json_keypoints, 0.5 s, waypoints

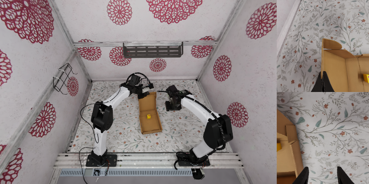R 321 -188 133, 24 1 -97, 7 -100 1, 49. L 437 -23 175, 27 -70 -67, -96 -14 -24, 2. Camera -126 41 891, 63 1 -78, -1 -100 -2
{"right": {"points": [292.2, -189.2, 249.2, 318.8, -153.8, 132.5, 323.3, -222.2, 132.9]}, "left": {"points": [405.0, 60.8, 255.4, 426.2, -24.2, 172.6, 447.5, -21.1, 177.9]}}

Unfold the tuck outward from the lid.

{"right": {"points": [292.3, -189.1, 249.4, 318.9, -153.2, 132.7, 323.4, -222.6, 133.1]}, "left": {"points": [439.5, 73.0, 254.8, 431.0, -16.6, 174.9, 450.6, -13.9, 172.2]}}
